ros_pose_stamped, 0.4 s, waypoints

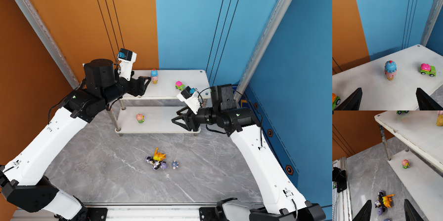R 295 -104 339, 32 83 -46, 88 -44 -17, 48. L 419 40 440, 84 -49 -25, -50 -86 0, 79. Camera -54 -63 796, 64 0 -77, 0 -100 -1
right_pose: {position: {x: 0.2953, y: -0.1036, z: 0.3390}, orientation: {x: -0.749, y: -0.411, z: -0.397, w: 0.334}}
right_gripper: {position: 0.0480}
left_pose: {position: {x: 0.4188, y: 0.0395, z: 0.4402}, orientation: {x: 0.763, y: -0.206, z: 0.592, w: 0.159}}
left_gripper: {position: 0.0793}

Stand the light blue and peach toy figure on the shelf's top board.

right_pose: {position: {x: 0.2953, y: -0.1036, z: 0.3390}, orientation: {x: -0.750, y: -0.411, z: -0.397, w: 0.334}}
right_gripper: {position: 0.0482}
left_pose: {position: {x: 0.4109, y: 0.0430, z: 0.4456}, orientation: {x: 0.760, y: -0.208, z: 0.594, w: 0.163}}
left_gripper: {position: 0.0797}
